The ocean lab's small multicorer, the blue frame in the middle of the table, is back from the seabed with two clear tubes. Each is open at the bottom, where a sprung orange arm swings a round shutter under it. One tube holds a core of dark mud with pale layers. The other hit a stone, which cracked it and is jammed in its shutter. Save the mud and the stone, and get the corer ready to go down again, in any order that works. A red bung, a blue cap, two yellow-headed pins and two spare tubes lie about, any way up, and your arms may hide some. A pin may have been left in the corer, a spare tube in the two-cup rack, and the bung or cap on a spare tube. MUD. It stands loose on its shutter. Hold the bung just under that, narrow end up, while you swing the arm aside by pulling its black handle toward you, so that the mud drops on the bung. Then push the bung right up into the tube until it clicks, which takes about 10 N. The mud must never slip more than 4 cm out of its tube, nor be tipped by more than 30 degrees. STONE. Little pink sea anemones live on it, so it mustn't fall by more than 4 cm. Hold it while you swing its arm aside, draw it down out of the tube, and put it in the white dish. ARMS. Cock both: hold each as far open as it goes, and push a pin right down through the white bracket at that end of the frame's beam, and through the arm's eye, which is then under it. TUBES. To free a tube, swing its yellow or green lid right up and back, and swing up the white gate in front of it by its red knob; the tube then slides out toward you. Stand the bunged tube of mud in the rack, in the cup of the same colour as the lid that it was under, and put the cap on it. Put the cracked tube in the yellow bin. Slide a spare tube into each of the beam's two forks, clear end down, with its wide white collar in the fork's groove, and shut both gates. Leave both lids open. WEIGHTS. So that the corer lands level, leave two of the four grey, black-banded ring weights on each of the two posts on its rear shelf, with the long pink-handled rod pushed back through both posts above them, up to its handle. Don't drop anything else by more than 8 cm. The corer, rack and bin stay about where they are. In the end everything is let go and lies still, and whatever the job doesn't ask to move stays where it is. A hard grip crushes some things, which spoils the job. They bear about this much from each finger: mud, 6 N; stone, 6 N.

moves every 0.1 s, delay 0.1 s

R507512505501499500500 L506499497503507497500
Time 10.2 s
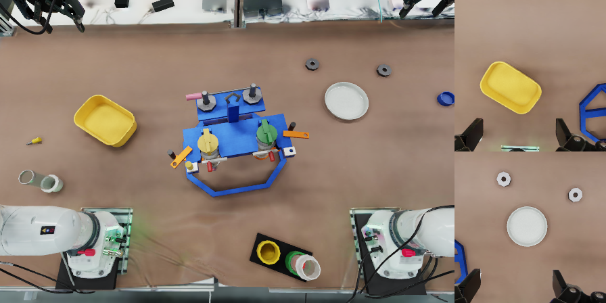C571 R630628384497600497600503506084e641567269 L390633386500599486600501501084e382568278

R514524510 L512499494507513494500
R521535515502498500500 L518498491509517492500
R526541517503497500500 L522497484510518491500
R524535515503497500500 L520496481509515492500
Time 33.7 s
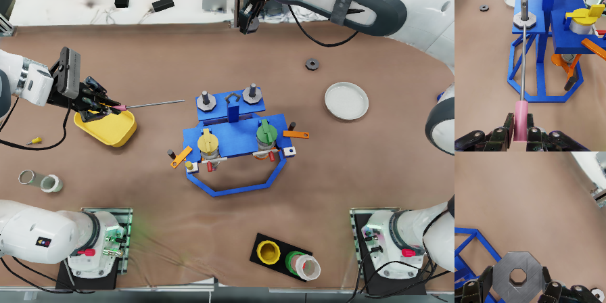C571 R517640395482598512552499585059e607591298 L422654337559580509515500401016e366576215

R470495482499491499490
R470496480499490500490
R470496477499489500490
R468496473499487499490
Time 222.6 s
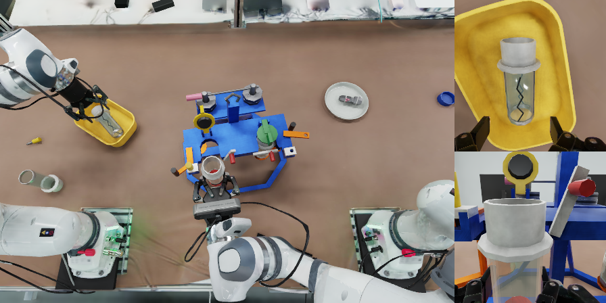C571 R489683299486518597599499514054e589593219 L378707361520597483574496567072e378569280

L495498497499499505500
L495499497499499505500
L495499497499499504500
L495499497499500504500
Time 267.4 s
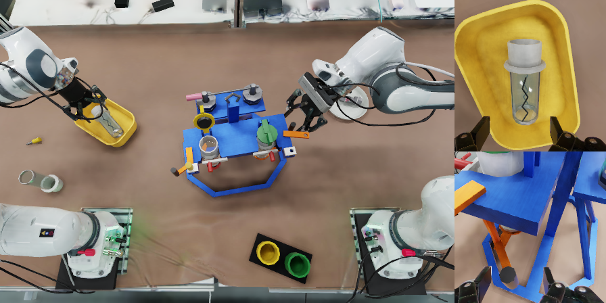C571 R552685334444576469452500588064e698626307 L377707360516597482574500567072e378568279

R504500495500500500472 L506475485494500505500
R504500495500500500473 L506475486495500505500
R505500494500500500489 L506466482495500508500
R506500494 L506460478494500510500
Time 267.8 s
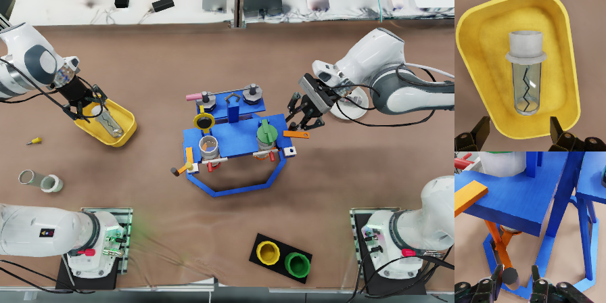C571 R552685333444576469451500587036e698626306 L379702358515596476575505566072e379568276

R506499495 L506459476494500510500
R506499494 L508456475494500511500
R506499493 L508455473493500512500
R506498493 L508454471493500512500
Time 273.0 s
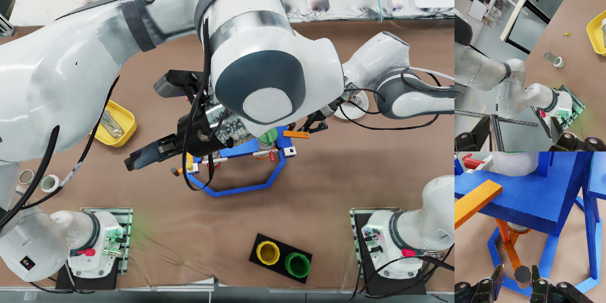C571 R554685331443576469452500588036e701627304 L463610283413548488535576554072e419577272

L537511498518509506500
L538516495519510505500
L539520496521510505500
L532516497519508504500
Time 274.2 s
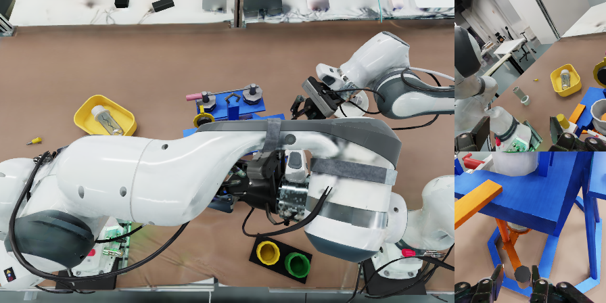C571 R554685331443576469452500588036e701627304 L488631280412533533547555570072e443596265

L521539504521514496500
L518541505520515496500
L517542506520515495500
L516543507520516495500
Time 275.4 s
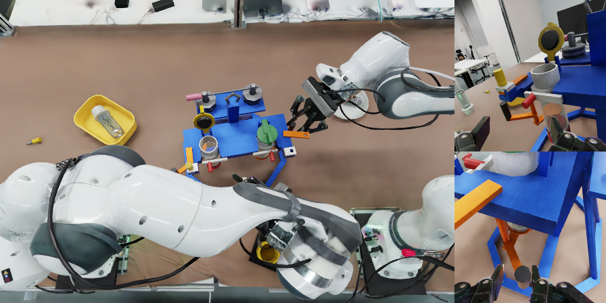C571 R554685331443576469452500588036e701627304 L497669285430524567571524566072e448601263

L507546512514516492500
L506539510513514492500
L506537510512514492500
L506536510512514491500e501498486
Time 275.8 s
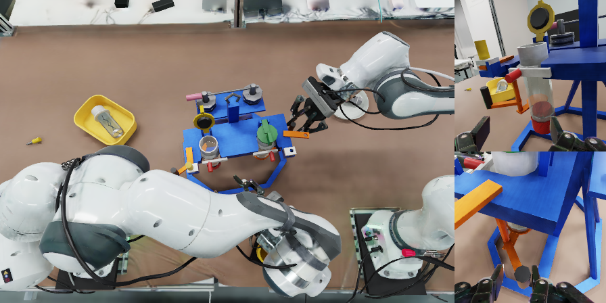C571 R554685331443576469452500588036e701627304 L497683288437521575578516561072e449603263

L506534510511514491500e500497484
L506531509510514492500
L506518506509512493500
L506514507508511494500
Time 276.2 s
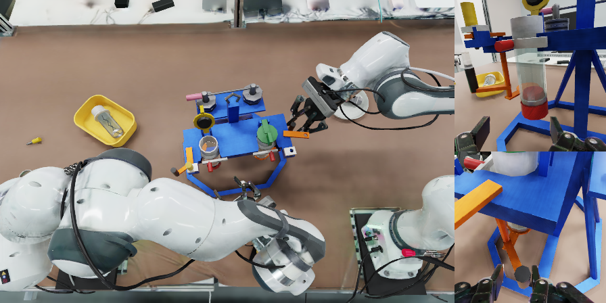C571 R554685331443576469452500588036e701627304 L497693290444520580582509556072e450605262

L505513509507510494500
L506510509506509494500e497493487
L504509510506508495500e496491486
L503506510506508495500
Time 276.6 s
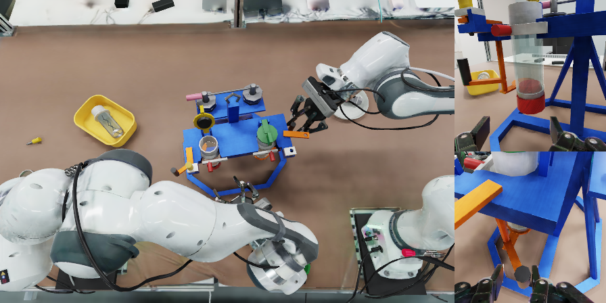C571 R554685331443576469452500588036e701627304 L496698292446519582584506554072e450605261

L501502508505507495500
L500499508504507495500
L500497509504506495500
L499496511504506495500e491483488
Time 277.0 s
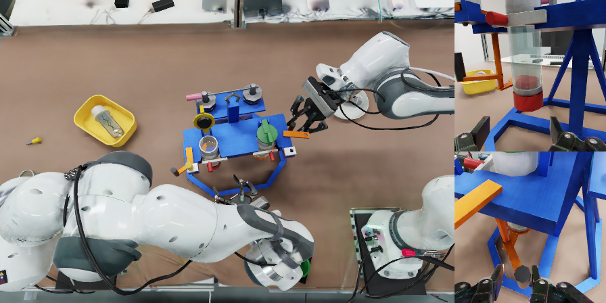C571 R554685331443576469452500588036e701627304 L496700294447518583585505553072e451605260

L499496512504506496500e490482487
L499494509503506496500
L499493503503506496500
L500492499502506497500
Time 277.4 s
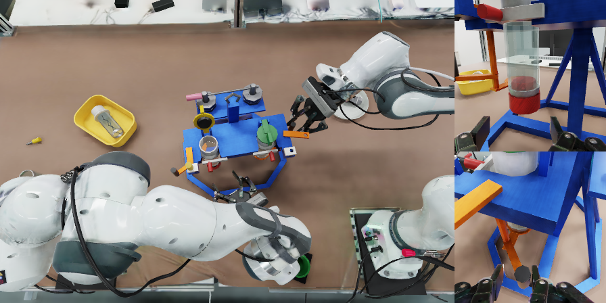C571 R554685331443576469452500588036e701627304 L495700297448517584585504552072e450605260

L500492499502506497500
L500493499502505497500
L500494500502505497500
L500494500502505497500
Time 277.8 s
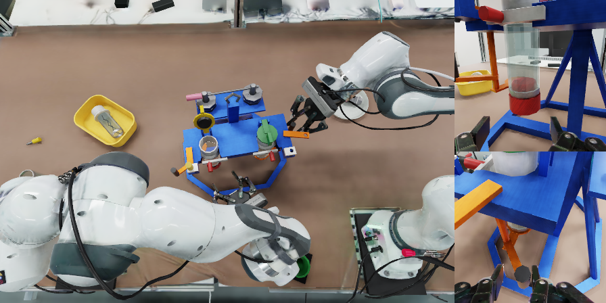C571 R554685331443576469452500588036e701627304 L495700297448517584585503552072e450604259

L501494500501505497500
L501494500501505497500
L501494500501505497500
L500494500502505497500
L500494500502505497500
L499494499502504497500
L499495499502504497500
L499496500501503498500
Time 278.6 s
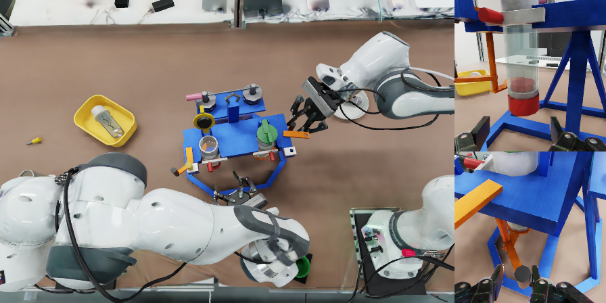C571 R554685331443576469452500588036e701627304 L496699297450517585586503551072e449603259

L499497500501503498500
L499497500501503498500
L499497500501503498500
L499497500501503498500
L499497500502503498500
L499497500502503498500
L499497500502503498500
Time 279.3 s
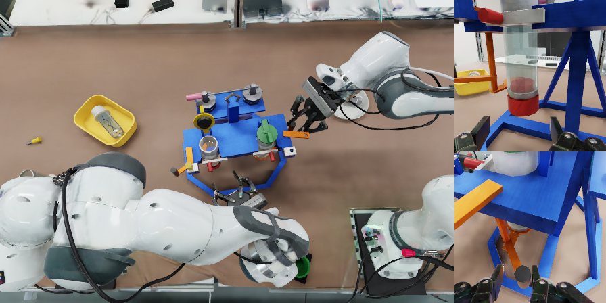C571 R554685331443576469452500588036e701627304 L496699297450517585587502550072e449603258

L499497499501502498500
L500497500501502498500
L500498500501502498500
L500498500
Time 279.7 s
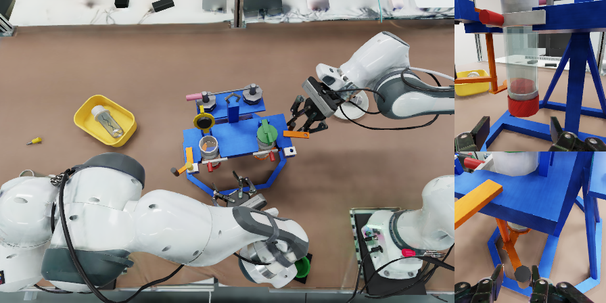C571 R554685331443576469452500588036e701627304 L496699297451518585587502550072e449602258

hold
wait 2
L499498500
L499498500
hold
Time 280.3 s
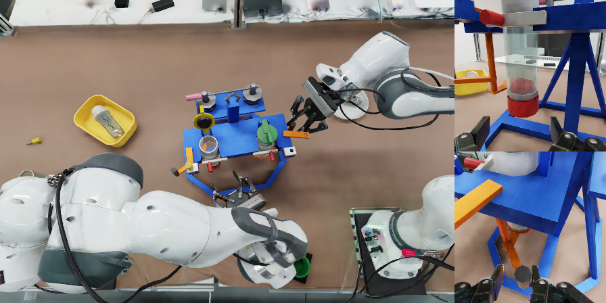C571 R554685331443576469452500588036e701627304 L495699297452518586587501549072e448601258

hold
hold
hold
hold
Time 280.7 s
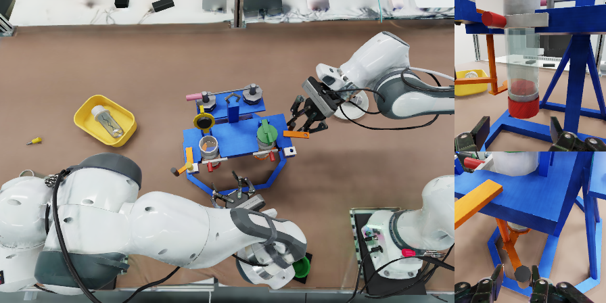C571 R554685331443576469452500588036e701627304 L495699297452518586588501548072e448600257

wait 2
L497502508
L492503517
L488504524
L485504529
L489502523e494491503
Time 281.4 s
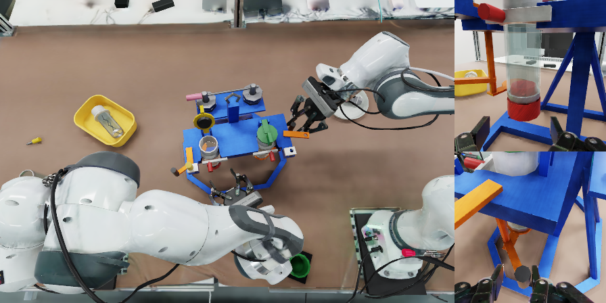C571 R554685331443576469452500588036e701627304 L492700301452517586587501549072e447600258

L490502522e493491502
L492501520
L492500517
L495499511
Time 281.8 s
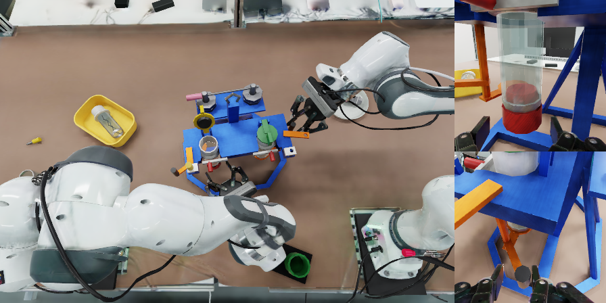C571 R554685331443576469452500588036e701627304 L489701308451518585587500550072e446598259

L497499510
L498499509
L498500511e498496496
L499500510e498497495
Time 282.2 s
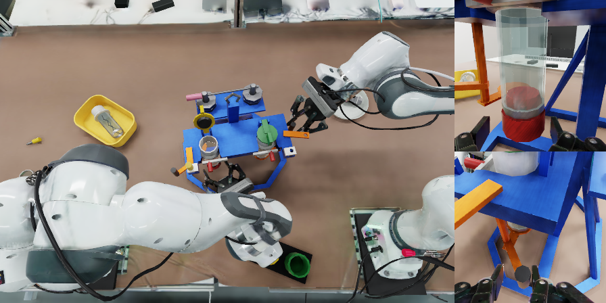C571 R554685331443576469452500588036e701627304 L487702310451518585587500550072e445597259

L499499510
L498499508
L498499506
L499499505
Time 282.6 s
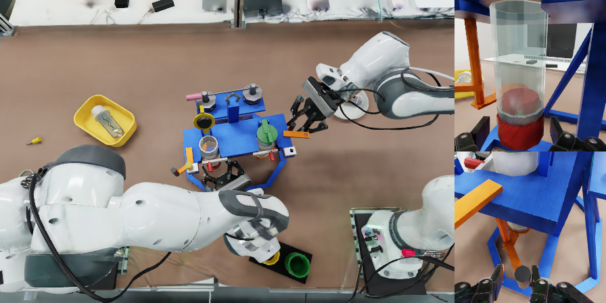C571 R554685331443576469452500588036e701627304 L486702312452518586587499549072e444596259

L500499503
L502498502
L502498501
L503498501
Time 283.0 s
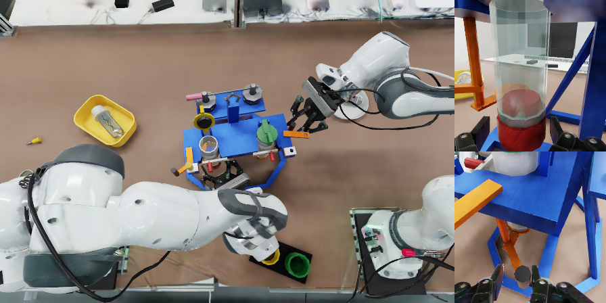C571 R554685331443576469452500588036e701627304 L486702313452518586587500549072e444596259

L503498501
L503499501
L502499501
L502499501
L502499501
L503498502
L503498502
L503498502
L503499502500501501460
L503499502500501501460
L503499501500501501460
L503499501500501501460
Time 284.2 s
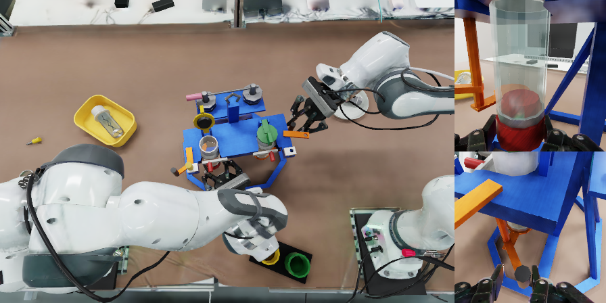C571 R554685331443576469452500588036e701627304 L486702313452518586587500549054e444596259

L502499501500501501460
L502499501500501501460
L502499501
L502499501
L502499501
L502499501
L501503501499501501490
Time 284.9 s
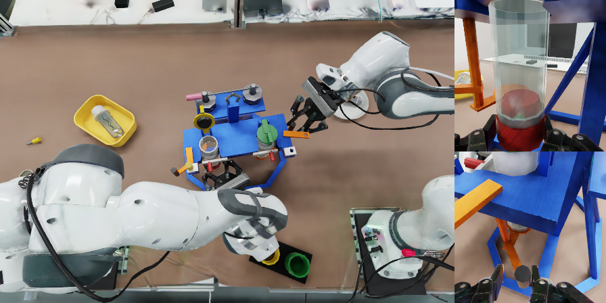C571 R554685331443576469452500588036e701627304 L486702313452518586587499549054e444596259

L500507500498501500490
L500510500497501499490
L500513500495501498490
L499517500496500498490
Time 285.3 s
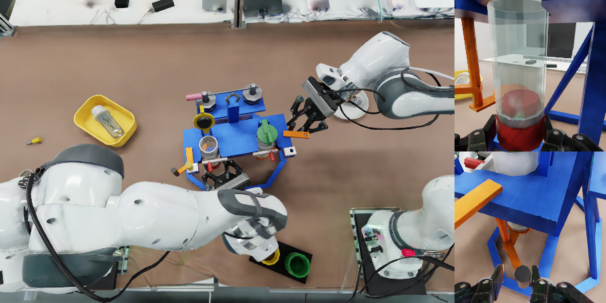C571 R554685331443576469452500588036e701627304 L486702313452518586588500548054e444595259

L499522500496500498490e504505496
L499525500497500499490e508509494
L499527499498500500490
L498525498500499501490
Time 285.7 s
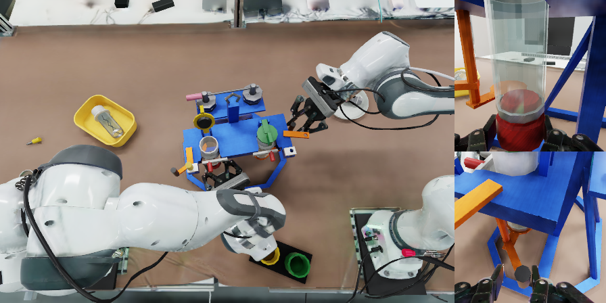C571 R554685331443576469452500588036e701627304 L486705314454520587589500547054e444595258

L499520497
L499518498502497501490
L501516498503497500490
L502514499503497499490e512517488
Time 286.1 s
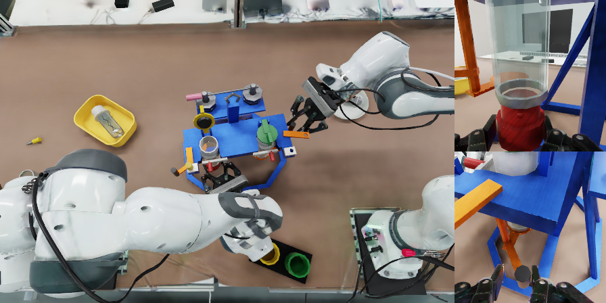C571 R554685331443576469452500588036e701627304 L485709313455519587589502546054e445597257

L504511498503497499490e511515488
L504509497502497499490
L503508495501496499490
L501508495501495499490
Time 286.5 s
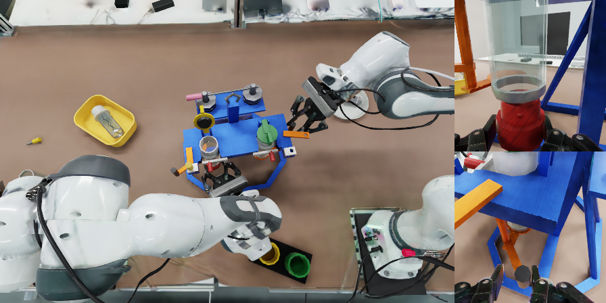C571 R554685331443576469452500588036e701627304 L486709314456517588590502544054e446598255

L500508496500495498490
L500509496500495499490
L500509496500495499490
L500509495500495499490
L500509495500495499490
L500509495500495499490
L500508496501495499490
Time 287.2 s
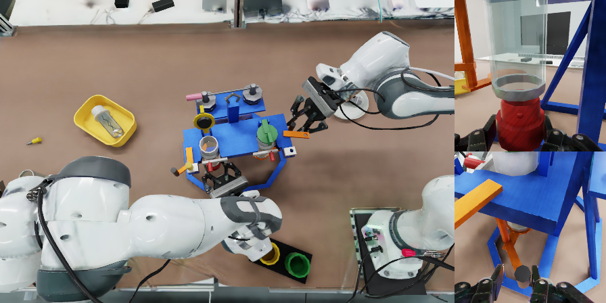C571 R554685331443576469452500588036e701627304 L486710314455518587589501546054e447599254

L500505498501497499490
L500502499
L499499499
L498497499
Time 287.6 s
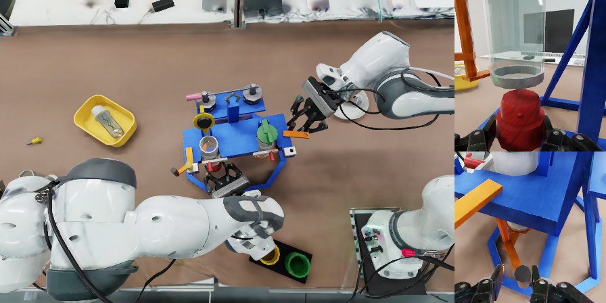C571 R554685331443576469452500588036e701627304 L487712313454518587588501547054e448601254

L498497498
L497497498
L497497498
L497497499
L497497499
L497497499
L497497499
L498497499
L499497499
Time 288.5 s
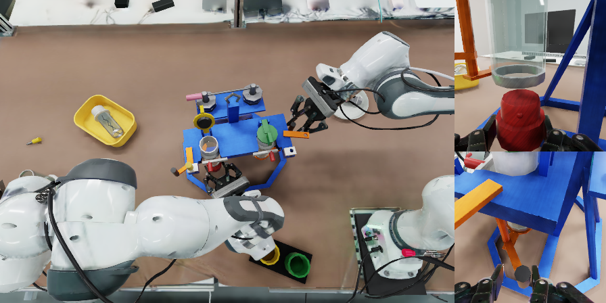C571 R554685331443576469452500588036e701627304 L486712313453518586588500548054e448601254

L499498499
L499498499
L499498500
L504499486497501500490
L509500472493502501490
L510500473493502501490
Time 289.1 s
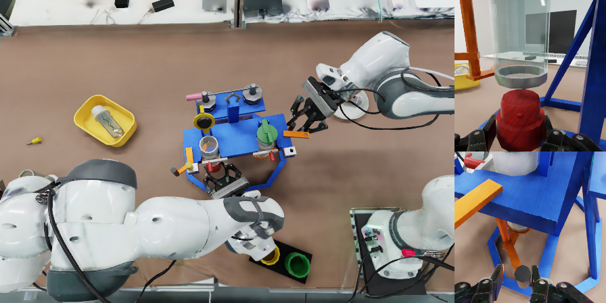C571 R554685331443576469452500588036e701627304 L486712311453519586588501548054e448601253

L514499466491504501490
L515498463489504501490
L512498468489504502490e491488488
L514497465487504501490e489486487
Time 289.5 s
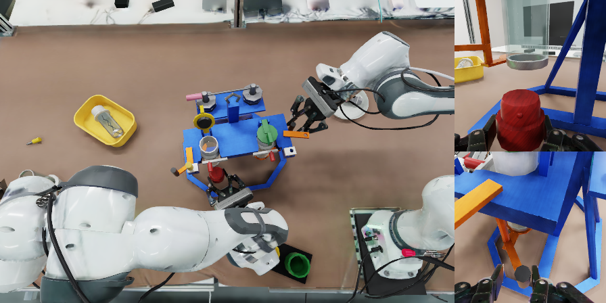C571 R554685331443576469452500588036e701627304 L490714300455525586589504546054e448600250

L516497462486506501490
L514497468487506501490
L515496467487507500490
L515498465485507499490
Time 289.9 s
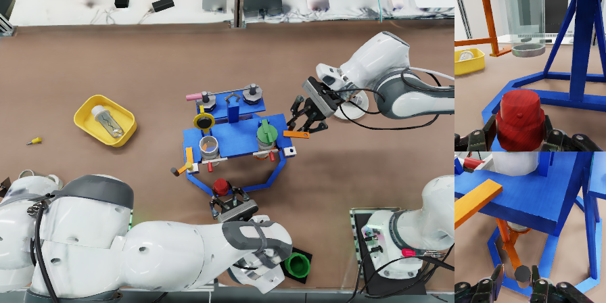C571 R554685331443576469452500588036e701627304 L494714289458533584591509542054e446598246

L515498467485508498490
L515496471485509498490
L513494479487510497490
L510494486489511497490
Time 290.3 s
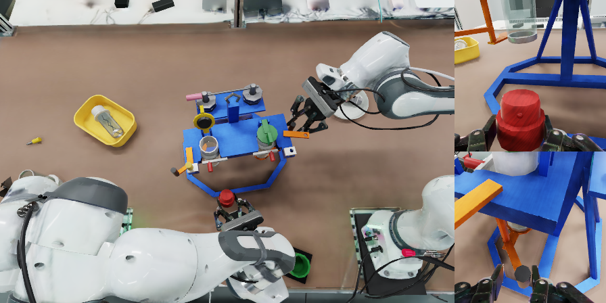C571 R554685331443576469452500588036e701627304 L499714279465544582593510534054e443595245

L507493497491511497490
L506492507493512496490
L507491519497513496490
L509490530500513496490e481479507
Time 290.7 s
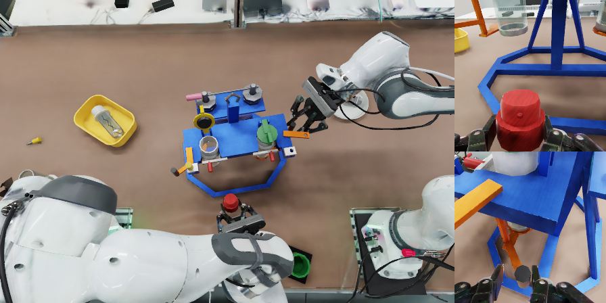C571 R554685331443576469452500588036e701627304 L502714278472551582596508527054e440592246

L508491535502512496490e485484506
L509492536504511497490
L509492534506510498490
L510492532507510498490
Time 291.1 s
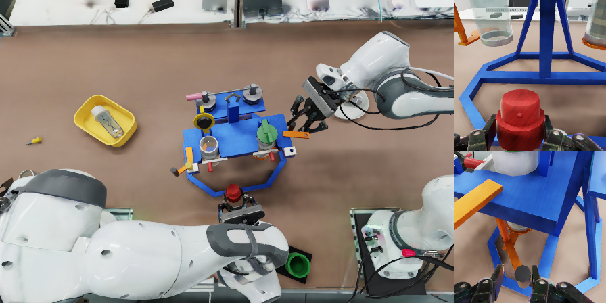C571 R554685331443576469452500588036e701627304 L505713288478549585597505522054e439590247

L512493531508509498490
L514496532508508498490
L515499533509507499490
L517501534510506499490
